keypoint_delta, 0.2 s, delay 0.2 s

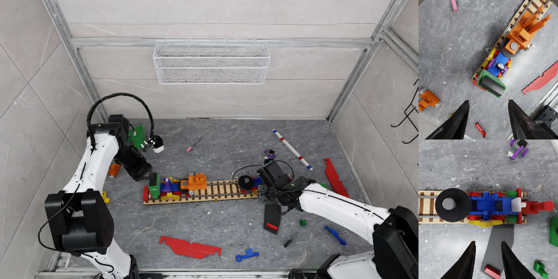R 220 795 406, -2 88 48, 100 -2 9, 39. L -218 710 444, 29 95 13, 63 -9 -77, 60. Camera 888, 1 77 64, 100 -1 0

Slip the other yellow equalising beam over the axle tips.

R497487501490494509500497508 L452515490491507505457508482
